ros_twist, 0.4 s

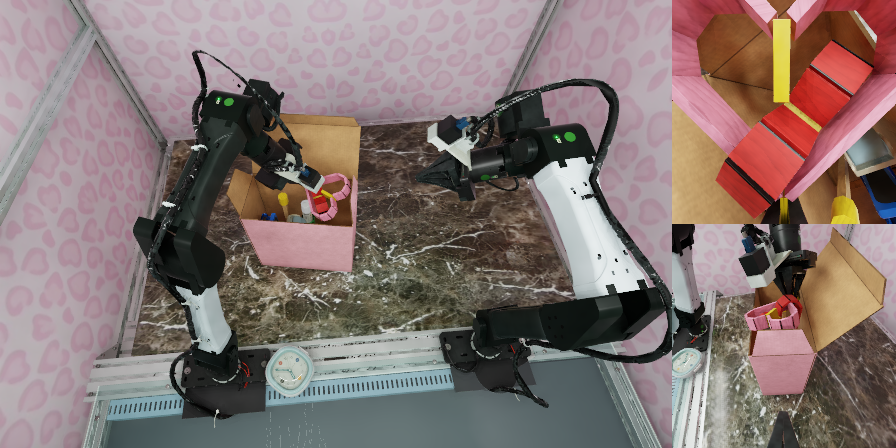R 244 -143 342, 21 86 -46, 97 -24 0, 0. L 321 89 257, 0 -50 -86, -73 59 -34, 3. Camera -164 39 869, 52 -2 -85, -8 -100 -3

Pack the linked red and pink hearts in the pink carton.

right_twist: {linear: {x: 0.000, y: 0.000, z: 0.000}, angular: {x: 0.00, y: 0.00, z: 0.00}}
right_gripper: {position: 0.000}
left_twist: {linear: {x: 0.000, y: 0.000, z: -0.001}, angular: {x: 0.00, y: -0.01, z: 0.00}}
left_gripper: {position: 0.000}
